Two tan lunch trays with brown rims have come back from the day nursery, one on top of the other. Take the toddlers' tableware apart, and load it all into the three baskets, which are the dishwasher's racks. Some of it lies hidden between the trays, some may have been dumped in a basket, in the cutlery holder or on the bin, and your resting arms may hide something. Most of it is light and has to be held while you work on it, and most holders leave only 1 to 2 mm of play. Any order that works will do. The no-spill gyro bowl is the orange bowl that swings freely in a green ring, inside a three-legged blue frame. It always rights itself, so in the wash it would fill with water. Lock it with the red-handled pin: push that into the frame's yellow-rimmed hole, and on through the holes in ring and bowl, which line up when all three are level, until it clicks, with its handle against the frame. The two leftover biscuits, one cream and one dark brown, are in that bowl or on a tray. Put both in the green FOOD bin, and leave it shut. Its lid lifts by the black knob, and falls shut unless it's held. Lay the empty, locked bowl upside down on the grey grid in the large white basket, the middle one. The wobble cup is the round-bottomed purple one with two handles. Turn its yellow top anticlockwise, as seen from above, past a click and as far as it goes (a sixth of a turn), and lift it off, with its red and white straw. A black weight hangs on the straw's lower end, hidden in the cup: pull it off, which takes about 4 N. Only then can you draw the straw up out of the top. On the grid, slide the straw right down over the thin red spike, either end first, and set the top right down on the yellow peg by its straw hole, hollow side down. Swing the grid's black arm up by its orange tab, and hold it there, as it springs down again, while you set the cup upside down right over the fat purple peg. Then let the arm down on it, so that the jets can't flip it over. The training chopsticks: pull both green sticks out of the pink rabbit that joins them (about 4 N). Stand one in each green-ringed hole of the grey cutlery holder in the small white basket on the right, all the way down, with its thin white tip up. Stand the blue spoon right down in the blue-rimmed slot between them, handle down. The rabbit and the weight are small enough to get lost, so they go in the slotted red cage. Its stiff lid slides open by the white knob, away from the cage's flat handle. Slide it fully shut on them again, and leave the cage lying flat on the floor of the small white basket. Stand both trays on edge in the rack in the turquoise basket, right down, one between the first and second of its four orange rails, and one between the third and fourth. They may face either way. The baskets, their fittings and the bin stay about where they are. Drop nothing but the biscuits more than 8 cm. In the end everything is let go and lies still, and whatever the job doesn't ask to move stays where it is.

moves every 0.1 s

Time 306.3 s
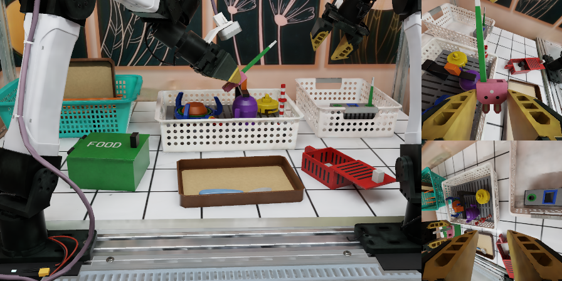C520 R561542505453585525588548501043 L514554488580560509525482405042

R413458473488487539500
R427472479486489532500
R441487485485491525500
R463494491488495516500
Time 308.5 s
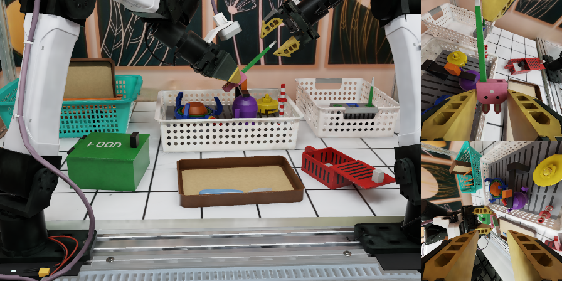C520 R530538498424565503565576499043 L514554488580560509525482405042

R494506506506502499500
R497501505506502499500
R497498504506502498500
R498498503506502498500
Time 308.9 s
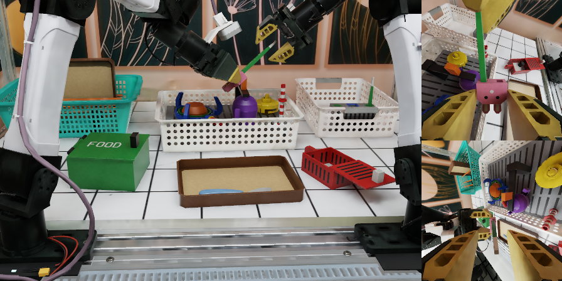C520 R528541499424565503565576499043 L514554488580560509525482405042

R497500502506502498500
R497502501506501498500
R499499501506501498500
R501494502507501498500
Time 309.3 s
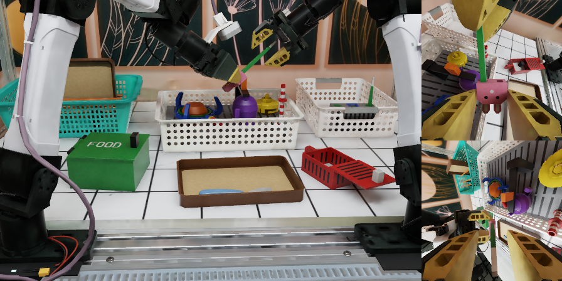C520 R526543499424565502565576498043 L514554488580560509525482405042

R503493502507502498500
R504493502507502498500
R504493501506502498500
R504492501506501498500
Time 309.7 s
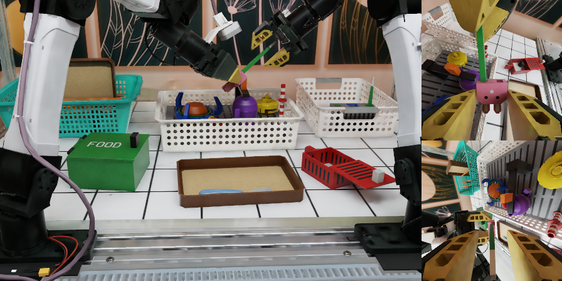C520 R526544499424565503565576498043 L514554488580560509525482405042

R503491500506501498500
R502493500505501499500
R501497500
hold
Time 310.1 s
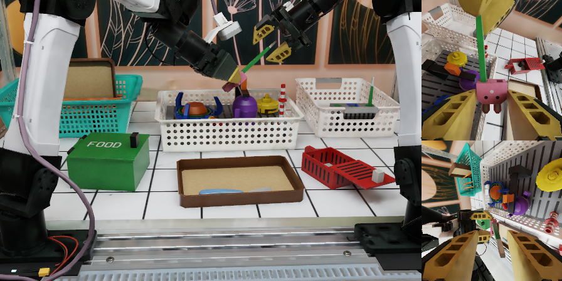C520 R527541499425566508566575502043 L514554488580560509525482405042

R500503502
R500503501
R500503500
R500503500
R500503500
R500503500
R500503500
R500503500
R500502500
R500502500
hold
R500502500
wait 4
R502503501499500500481
